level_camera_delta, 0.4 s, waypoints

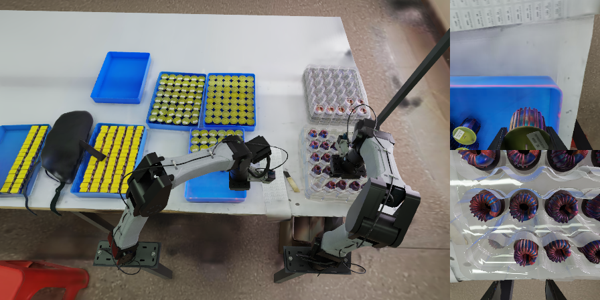R 390 830 385, -3 100 4, 100 3 -7, 39. L 55 852 365, 9 99 4, -3 4 -100, 34. Camera 913, 0 86 51, 100 0 0

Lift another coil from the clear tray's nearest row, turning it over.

R502528490493500499499 L498520498499497502489
